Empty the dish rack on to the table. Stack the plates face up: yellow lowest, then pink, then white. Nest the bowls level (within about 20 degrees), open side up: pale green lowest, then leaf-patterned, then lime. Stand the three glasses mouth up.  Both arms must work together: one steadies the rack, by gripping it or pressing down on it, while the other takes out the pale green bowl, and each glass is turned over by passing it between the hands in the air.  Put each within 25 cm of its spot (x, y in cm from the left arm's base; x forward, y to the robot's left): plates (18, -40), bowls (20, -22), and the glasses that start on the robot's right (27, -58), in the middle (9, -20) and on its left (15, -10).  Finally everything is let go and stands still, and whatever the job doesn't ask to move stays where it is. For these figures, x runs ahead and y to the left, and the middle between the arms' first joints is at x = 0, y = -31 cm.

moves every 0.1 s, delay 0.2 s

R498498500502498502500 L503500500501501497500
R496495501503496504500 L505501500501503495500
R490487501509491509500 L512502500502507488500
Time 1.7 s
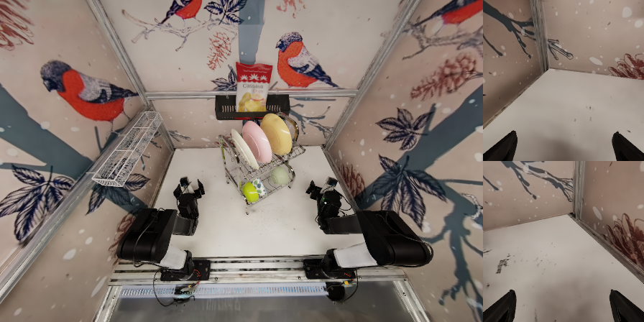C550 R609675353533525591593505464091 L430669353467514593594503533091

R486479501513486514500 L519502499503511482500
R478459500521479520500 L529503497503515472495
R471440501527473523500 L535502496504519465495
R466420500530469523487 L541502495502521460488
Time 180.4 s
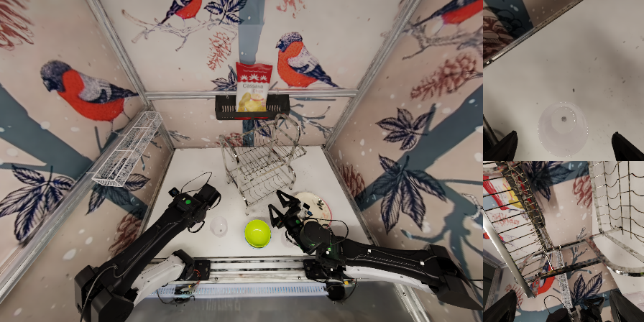C550 R533640316454506589477595481090 L441661312452579538563501577090

hold
hold
hold
hold
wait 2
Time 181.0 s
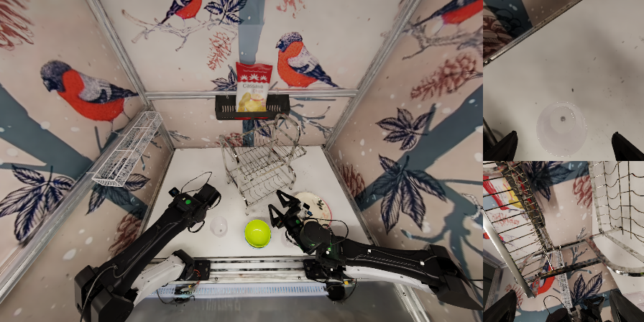C550 R533640316454506589477595481090 L441661312452579538563501577090

hold
hold
hold
hold
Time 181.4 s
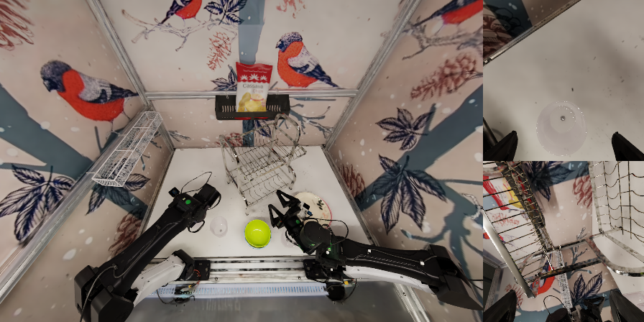C550 R533640316454506589477595481090 L441661312453579538563501577090

hold
hold
hold
hold
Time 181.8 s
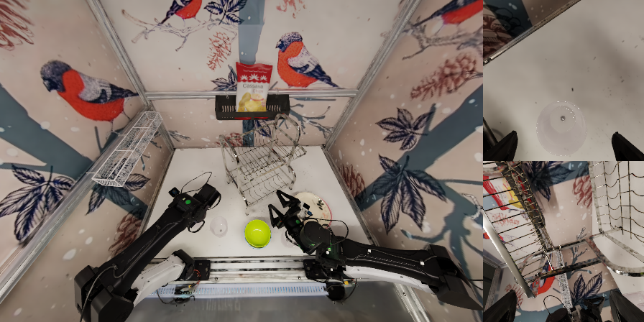C550 R533640316454506589477595481090 L441661312453579538563501577090

done
